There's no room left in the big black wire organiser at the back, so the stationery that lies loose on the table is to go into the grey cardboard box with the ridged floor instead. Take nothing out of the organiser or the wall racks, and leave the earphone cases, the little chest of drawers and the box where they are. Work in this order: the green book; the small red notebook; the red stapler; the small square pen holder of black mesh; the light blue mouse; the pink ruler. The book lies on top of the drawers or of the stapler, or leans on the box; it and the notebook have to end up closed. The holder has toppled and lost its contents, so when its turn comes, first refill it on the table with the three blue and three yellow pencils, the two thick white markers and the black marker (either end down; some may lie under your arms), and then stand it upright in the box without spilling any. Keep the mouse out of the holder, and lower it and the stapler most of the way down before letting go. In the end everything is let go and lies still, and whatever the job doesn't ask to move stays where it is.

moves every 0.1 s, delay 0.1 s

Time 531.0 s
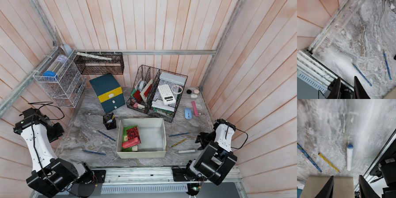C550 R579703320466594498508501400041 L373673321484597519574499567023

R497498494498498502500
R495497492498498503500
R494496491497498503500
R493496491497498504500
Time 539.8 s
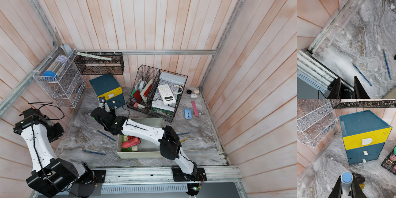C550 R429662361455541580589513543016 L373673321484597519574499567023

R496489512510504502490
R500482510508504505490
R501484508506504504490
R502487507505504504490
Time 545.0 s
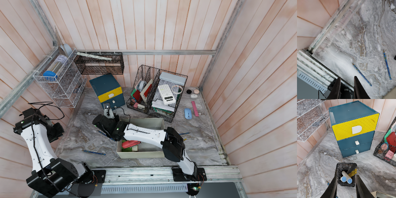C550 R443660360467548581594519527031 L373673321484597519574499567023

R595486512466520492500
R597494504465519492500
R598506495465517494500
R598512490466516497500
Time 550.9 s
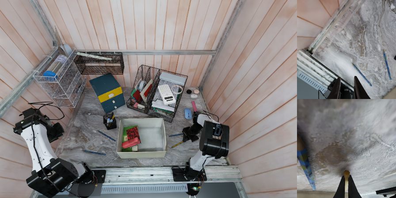C550 R565721336468593481545497411006 L373673321484597519574499567023

R501501502
R500501503
R500501502
R500501502
R500501502
R500501502
R500501502
R500501502
R500501502
hold
R500489501
R499478500
R502460505505501493494
R504444506509501486494
R507438506514501479494
R511443503515503474494
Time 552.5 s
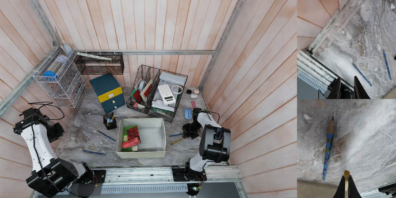C550 R564709341476597494546506411006 L373673321484597519574499567023

R514454501515505472494
R516460503516506470494
R517461507518506469494
R518460512521506469494
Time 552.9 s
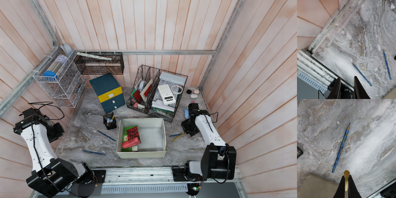C550 R564698343500599510549509413006 L373673321484597519574499567023

R518459515523506468494
R517457519526506468494
R513456521528505468494
R510455522529505469494
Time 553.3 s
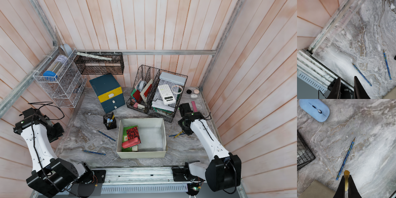C550 R563690348525592531554513417006 L373673321484597519574499567023

R502454523530504470494
R495452524531503470494
R482452526531502474494
R473453528531502478494
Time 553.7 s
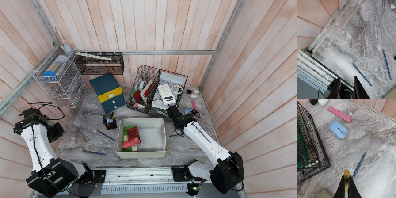C550 R556681354542573554564518425006 L373673321484597519574499567023

R472455526528502485494
R475457522526503491494
R482462517521504496494
R485467515517503498494
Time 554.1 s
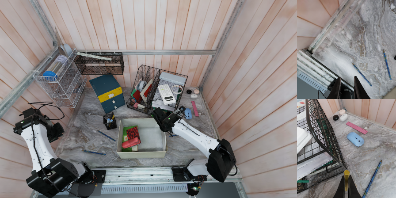C550 R543675361546557568569525432006 L373673321484597519574499567023

R486472513514503500494
R485474512513502500494
R491477509511502500494
R499479505509503499494
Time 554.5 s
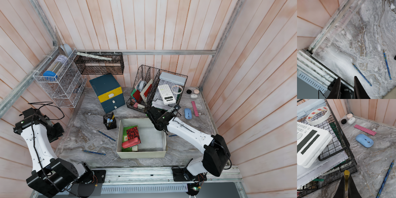C550 R536673365544553572569531435006 L373673321484597519574499567023

R506479503508504498494
R507480502507504498494
R507481502506503498494
R507481501506503497494
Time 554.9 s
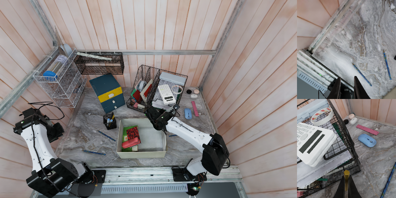C550 R536672365544552573568533435006 L373673321484597519574499567023

R507484500505503497494
R506488499504502498494
R504493498
R503496498
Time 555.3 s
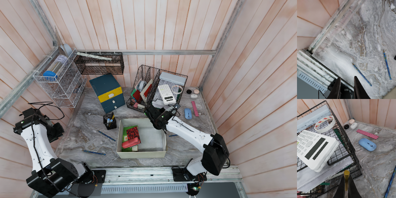C550 R537669366547548574568534435006 L373673321484597519574499567023

R501497498
R501498499
hold
hold
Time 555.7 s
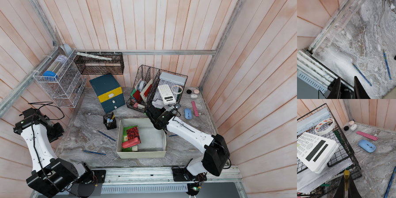C550 R538667365547547574567535435006 L373673321484597519574499567023

R499502500
R499502500
R499502500
R499502500
R499502500
R499502500
R499502500
R499502500
R499502500
R499502500
R500502500
R491501503500499501494
R483499506501498502494
R476498509503497503494
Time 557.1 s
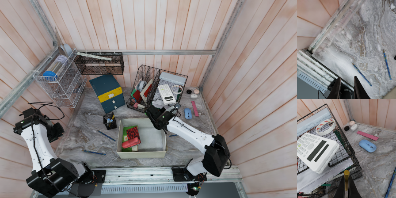C550 R536667365546547575568536436006 L373673321484597519574499567023

R471497511504498504494
R471495512504498504494
R471493513505498504494
R467492514505497504494
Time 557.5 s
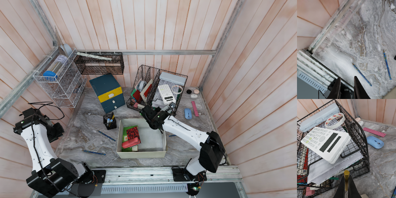C550 R529667367542547578569539439006 L373673321484597519574499567023

R463490515505496504494
R447487519505492504494
R435484522505489504494
R424481524504485502494
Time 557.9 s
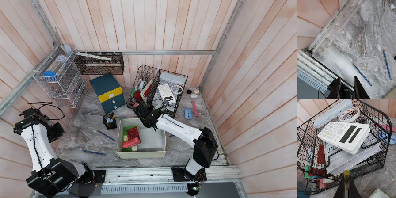C550 R513664372533545583572545447006 L373673321484597519574499567023

R420481525502482500494
R419479524501478498494
R418478524500475496494
R417475521500471494494
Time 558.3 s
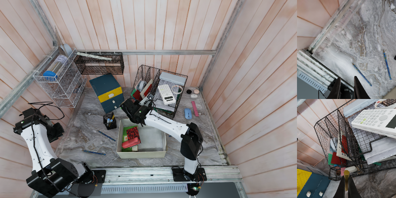C550 R488657379516543589580547463006 L373673321484597519574499567023

R415473518500468492494
R413475511501465490494
R411478506502464489494
R409488499503463488494
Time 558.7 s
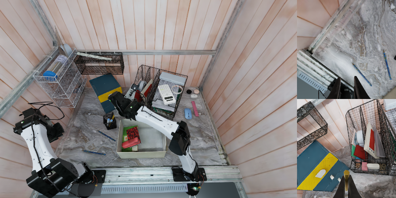C550 R463646383490541591590543490006 L373673321484597519574499567023

R408498494504463487494
R421519489503467486494
R433534485502472485494
R453543486501480486494
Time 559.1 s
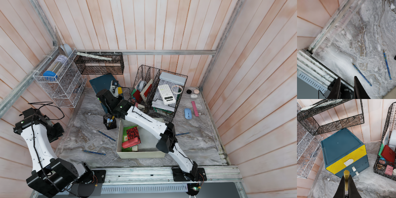C550 R440648379466541585592532521006 L373673321484597519574499567023

R465538490501486491494
R476530493501491495494
R481526496501494497494
R486516499501496499494
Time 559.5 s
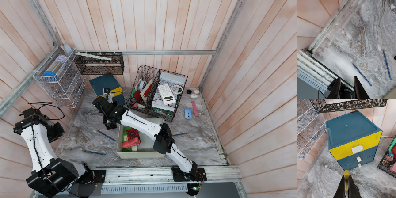C550 R433659375463546580593522530006 L373673321484597519574499567023

R488509501501497501494
R489506502501497502494
R490507502501498502494
R491507502
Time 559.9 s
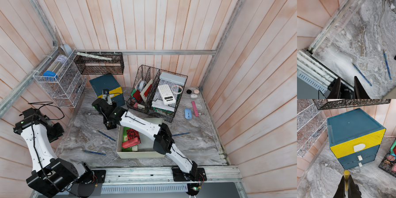C550 R432659375462546580592522532006 L373673321484597519574499567023

R492506502
R493505502
R494507502
R496508501
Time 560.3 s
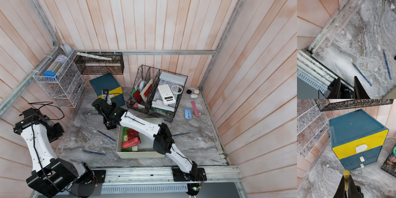C550 R430659375460544580591523533006 L373673321484597519574499567023

R498506501
hold
R501498500
R501498500
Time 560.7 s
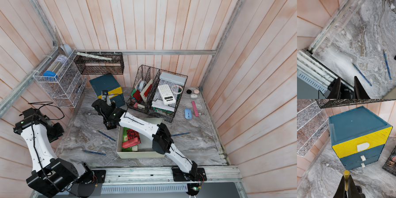C550 R430662375460545580591523533006 L373673321484597519574499567023

R501498500
R501498500
R501498500
R501498500
R501498500
R501498500
R501498500
R501498500
R501498500
R501498500
R501498500
R501498500
R500509499500500500509
R499520497
R497531495
R495526493
R492513493503500506500
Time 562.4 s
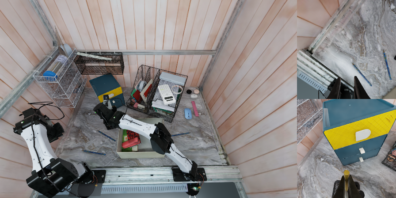C550 R430677374463550578593517533007 L373673321484597519574499567023

R491505494503500508500
R492503496503501508500
R493505496503501507500
R493507495502501506500
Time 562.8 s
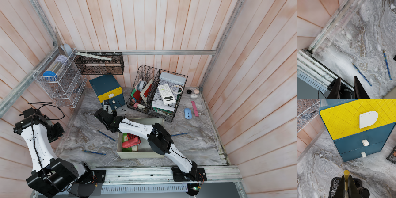C550 R428682373461548578592519534007 L373673321484597519574499567023

R493510495502501505500
R494505496501501504500
R495503497501501504500
R497502499500501503514
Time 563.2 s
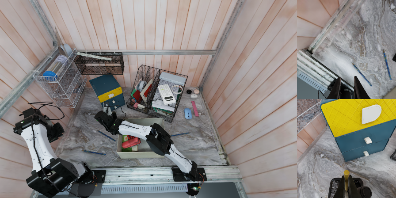C550 R427684372460546579592521534007 L373673321484597519574499567023

R498504499500501502513
R499505499500501501508
R499505499
R500505499
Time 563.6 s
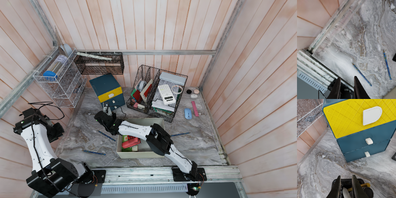C550 R426684372459545579591522534019 L373673321484597519574499567023

R500505500
R500504500
R500503501
R500504500
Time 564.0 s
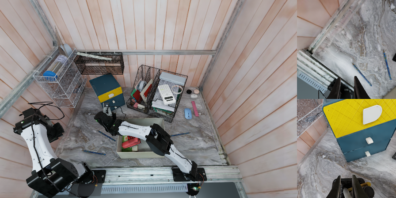C550 R426684371459544580591523534019 L373673321484597519574499567023

R500503500
hold
hold
hold
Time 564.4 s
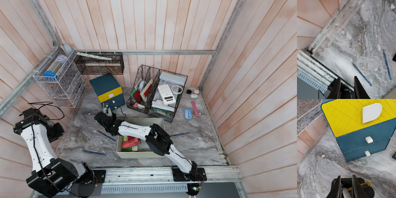C550 R426685371460545580591523534019 L373673321484597519574499567023

R504491496
R507482492
R512470487
R517456483
R533439481497502505500
R547427481495503509500
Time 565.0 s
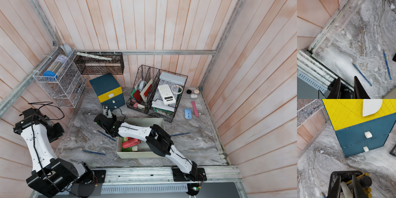C550 R429683367461548578592520534019 L373673321484597519574499567023

R565433485489506512500
R576445489484507514500
R582465492478509514514
R586479496475510513514
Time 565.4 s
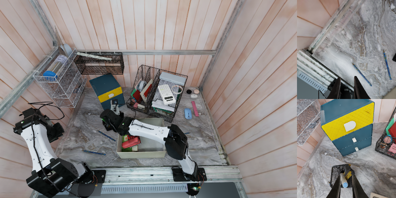C550 R449665363460552576591535524026 L373673321484597519574499567023

R586488493473511513508
R585492488472511513500
R584493485472512513500
R584494483472512512500
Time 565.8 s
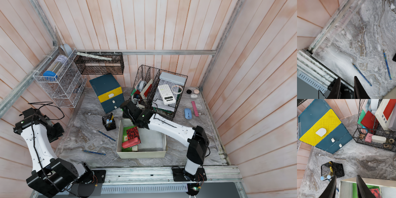C550 R476662364464564568587549500033 L373673321484597519574499567023

R584497481472513511500
R584500478471514510500
R584504474471515510500
R583506471471516509500
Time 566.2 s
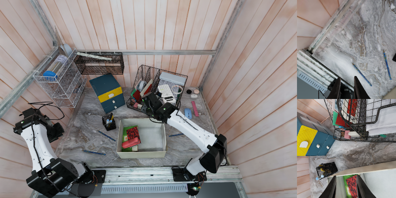C550 R503660364468576557579555471033 L373673321484597519574499567023

R580511468470516509500
R576513467470517509500
R571520468470517510500
R566524468471516510500
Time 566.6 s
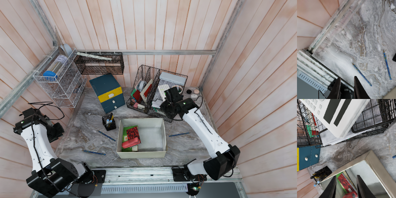C550 R530664362475587543563548440033 L373673321484597519574499567023

R560529469471516511500
R555531471472514511500
R551537473471514511500
R549542475471513511500
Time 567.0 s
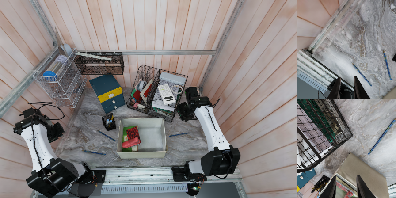C550 R554675359476594525542533415033 L373673321484597519574499567023

R547546476471513511500
R545547477473513511500
R534547478477510510500
R524546480481508509500
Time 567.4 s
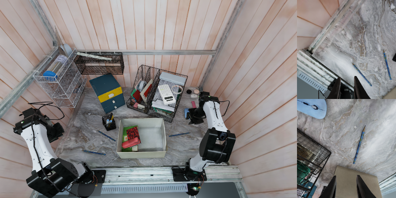C550 R570690356473596505524512404033 L373673321484597519574499567023

R511535484488504507500
R504526489493502506500
R500511492497501504500
R498502493499500504500
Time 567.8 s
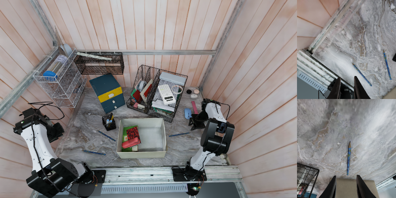C550 R576704353469595494518499402033 L373673321484597519574499567023

R497496493499500504500
R496495491498500504500
R495495490497500504500
R495495489497500504500
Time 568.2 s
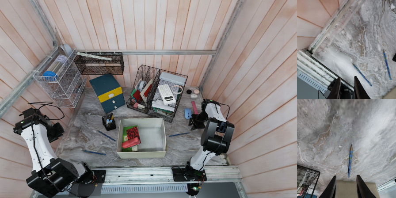C550 R576705354469595495518501402033 L373673321484597519574499567023

R495495489497500504500
R496495491498500504500
R497496494
R498496497
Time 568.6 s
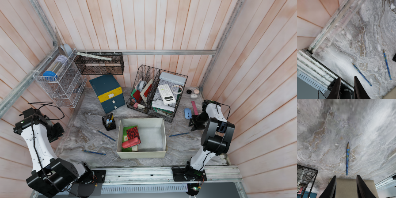C550 R575704352466594493518499402033 L373673321484597519574499567023

R498497499
R499498500
R500498501
R500498501
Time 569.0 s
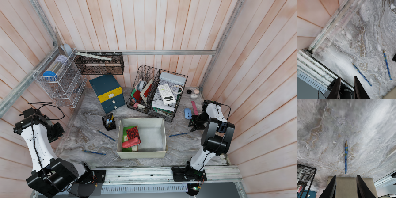C550 R575704351465593492518499402033 L373673321484597519574499567023

hold
hold
hold
hold
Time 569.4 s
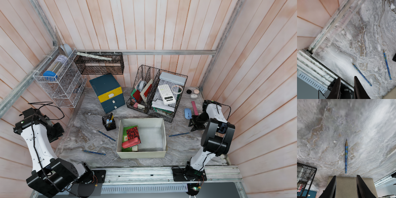C550 R575703351465594493518499402033 L373673321484597519574499567023

R497512501
R494523500
R491534501
R490538505
R493535509503501498500
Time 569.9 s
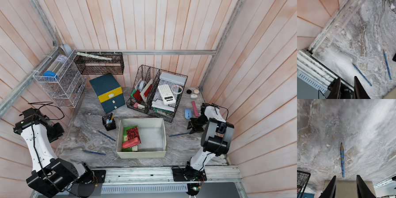C550 R572711348465593491519498402033 L373673321484597519574499567023

R496533510503502499500
R498528510
R499524509
R499517508
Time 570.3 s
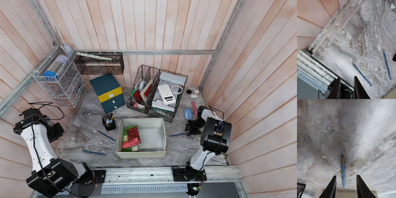C550 R571718349466594494518500402033 L373673321484597519574499567023

R499512506
R499509504
R498508502
R498507500
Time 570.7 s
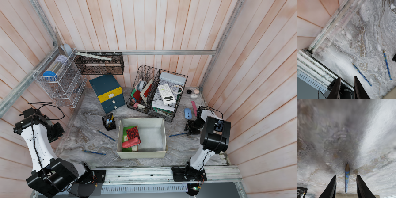C550 R571720351466594495517501402033 L373673321484597519574499567023

R499504500
R499503500
R499503500
R499502500
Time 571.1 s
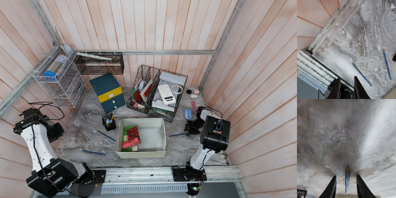C550 R571721351466594495517500401033 L373673321484597519574499567023

R500501500499500500466
R500500500500500500466
R500501502501500500487
R501501504502500499495
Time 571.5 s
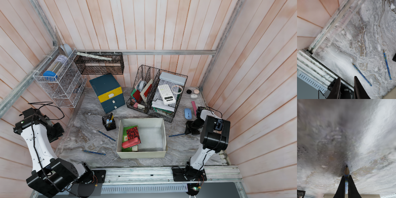C550 R571721350465594493516499401006 L373673321484597519574499567023

R501501504502500499495
R501501504502499499495
R501501504
R501501504
R501501504
R501501504
R500489502501500500495
R500477500500500500495
R504455501505505498495
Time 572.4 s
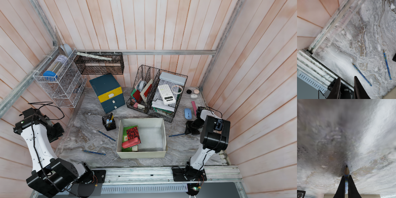C550 R570720350465593492516498401006 L373673321484597519574499567023

R508434503510510495495
R509421504518516492495
R507418503522520491495
R504426501524523491495
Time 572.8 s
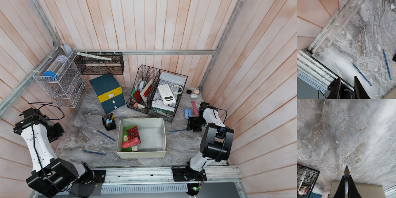C550 R571701352471595511506514401006 L373673321484597519574499567023

R502433502525524492495
R498438505527522492495
R493442507528520491495
R485447512530516489495
